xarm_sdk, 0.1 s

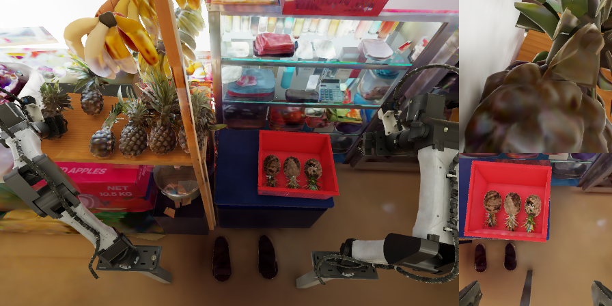R 283 -412 939, 49 1 -87, 3 -100 1, 93. L 417 694 836, 73 22 -64, 34 -94 7, 86. Camera -154 16 1555, 55 2 -84, 3 -100 0
right.set_servo_cartesian([283.4, -411.7, 939.1, 179.6, -29.1, 1.7])
right.set_gripper_position(850)
left.set_servo_cartesian([416.7, 694.3, 836.4, 173.9, -49.7, 24.4])
left.set_gripper_position(785)

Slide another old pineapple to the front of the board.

right.set_servo_cartesian([283.3, -411.6, 939.1, 179.7, -29.1, 1.7])
left.set_servo_cartesian([381.9, 700.7, 860.9, 175.6, -53.2, 27.4])
left.set_gripper_position(419)
